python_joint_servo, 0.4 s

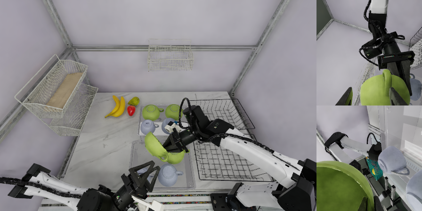R joints 41 82 69 -37 -59 63, 162 31 258, -31 86 -40, -17 -46 -87, 9. L joints -105 34 18 42 -53 96, 72 68 333, 63 -73 26, -4 -37 -93, 45. Camera -55 59 796, 64 -1 -76, -1 -100 1
right.servo_j([0.715, 1.432, 1.205, -0.644, -1.024, 1.103])
right.gripper.move(0.009)
left.servo_j([-1.830, 0.591, 0.321, 0.732, -0.931, 1.683])
left.gripper.move(0.045)

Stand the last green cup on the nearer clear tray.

right.servo_j([0.708, 1.407, 1.220, -0.586, -1.091, 1.080])
right.gripper.move(0.000)
left.servo_j([-1.829, 0.598, 0.315, 0.750, -0.894, 1.675])
